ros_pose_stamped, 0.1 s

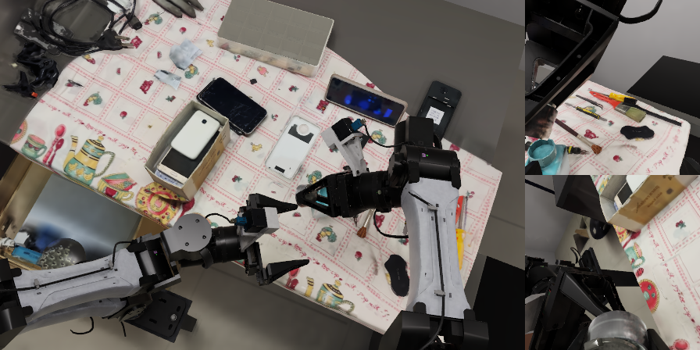R 262 -15 210, -23 81 -54, 55 -35 -76, 39. L 198 -17 182, 52 -85 -11, -85 -53 7, 93. Camera 1 -38 1026, 31 13 -94, 38 -92 0
right_pose: {position: {x: 0.2617, y: -0.0150, z: 0.2105}, orientation: {x: -0.820, y: -0.311, z: -0.041, w: 0.479}}
right_gripper: {position: 0.0394}
left_pose: {position: {x: 0.1980, y: -0.0170, z: 0.1819}, orientation: {x: 0.661, y: -0.341, z: 0.572, w: 0.346}}
left_gripper: {position: 0.0933}

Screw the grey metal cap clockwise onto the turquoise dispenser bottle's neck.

right_pose: {position: {x: 0.2615, y: -0.0222, z: 0.1956}, orientation: {x: -0.829, y: -0.393, z: -0.019, w: 0.397}}
right_gripper: {position: 0.0347}
left_pose: {position: {x: 0.2188, y: -0.0162, z: 0.1720}, orientation: {x: 0.704, y: -0.245, z: 0.614, w: 0.259}}
left_gripper: {position: 0.0943}
